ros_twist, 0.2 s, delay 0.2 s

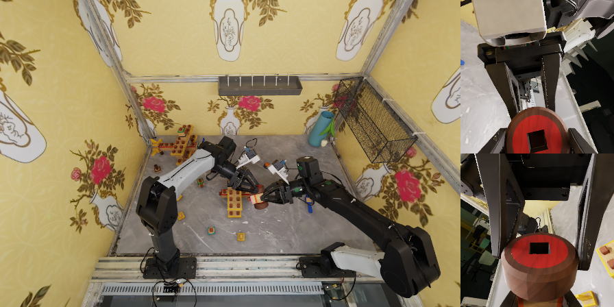R 186 -53 256, -16 97 -19, 71 -2 -71, 31. L 210 -24 278, -48 -84 -26, -72 21 65, 51. Camera -141 58 882, 65 1 -76, 0 -100 -2

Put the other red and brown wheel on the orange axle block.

right_twist: {linear: {x: 0.003, y: -0.001, z: 0.001}, angular: {x: 0.00, y: 0.00, z: -0.02}}
right_gripper: {position: 0.000}
left_twist: {linear: {x: -0.003, y: 0.002, z: -0.002}, angular: {x: 0.00, y: 0.00, z: 0.00}}
left_gripper: {position: 0.009}
